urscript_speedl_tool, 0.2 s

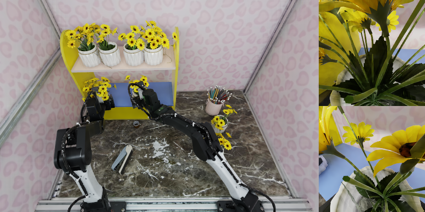R -127 693 665, -49 28 82, 86 0 51, 94. L -339 694 650, -13 20 97, 99 0 13, 94. Camera 881, -1 77 64, 100 1 0

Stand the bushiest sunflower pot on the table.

speedl(in_tool([0.000, -0.003, 0.002, 0.00, 0.00, 0.00]), a=5) # right
rq_move(0) # right
speedl(in_tool([0.003, 0.000, 0.000, 0.00, 0.00, 0.00]), a=5) # left
rq_move(0) # left
